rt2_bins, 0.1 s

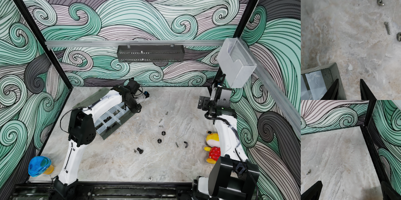R 400 -400 245, 76 -15 -64, -20 -98 0, 92. L 456 8 106, 25 -27 -93, -83 -55 -6, 33. Camera -109 -85 866, 64 1 -76, 1 -100 -1

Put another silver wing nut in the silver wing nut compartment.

0 128 128 128 128 128 128 0 124 123 126 128 129 124 163
